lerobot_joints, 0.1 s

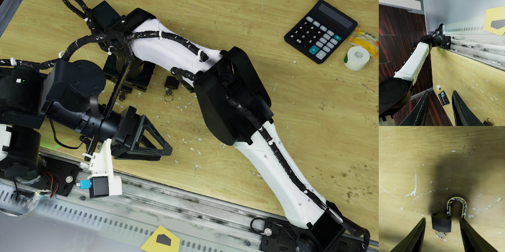R joints 61 144 127 -59 -1 62, 259 171 20, 10 21 -97, 1 -98 -21, 56. L joints -73 45 33 -18 16 100, 44 16 192, -1 -88 -48, 2 48 -88, 36. Camera -207 -111 854, 42 12 -90, 27 -96 0
{"right_j1.pos": 60.7, "right_j2.pos": 144.1, "right_j3.pos": 126.6, "right_j4.pos": -58.7, "right_j5.pos": -0.6, "right_j6.pos": 61.7, "right_grip.pos": 62, "left_j1.pos": -73.1, "left_j2.pos": 44.6, "left_j3.pos": 32.6, "left_j4.pos": -17.5, "left_j5.pos": 15.6, "left_j6.pos": 100.4, "left_grip.pos": 40}

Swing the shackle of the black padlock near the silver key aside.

{"right_j1.pos": 60.8, "right_j2.pos": 144.3, "right_j3.pos": 127.7, "right_j4.pos": -60.6, "right_j5.pos": 0.0, "right_j6.pos": 61.7, "right_grip.pos": 62, "left_j1.pos": -73.0, "left_j2.pos": 44.1, "left_j3.pos": 32.5, "left_j4.pos": -16.9, "left_j5.pos": 15.2, "left_j6.pos": 100.9, "left_grip.pos": 40}
